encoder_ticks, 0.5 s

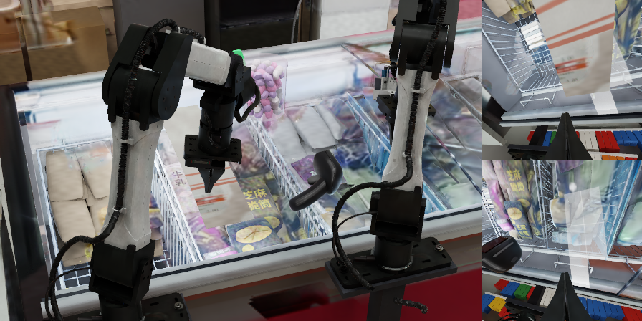R joints -32 108 75 -61 -10 -32, 288 -375 474, 3 18 -98, 0 -98 -18, 0. L joints -43 109 77 -62 -6 -27, 255 21 474, 2 13 -99, -26 -96 -13, 0. Camera -874 312 1351, 78 -25 -58, -30 -95 0
1689,3274,2896,1357,1940,1684,0,1562,3292,2923,1347,1977,1736,0

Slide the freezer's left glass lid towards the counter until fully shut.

1691,3320,2852,1439,1943,1687,0,1512,3396,2975,1358,1972,1508,0
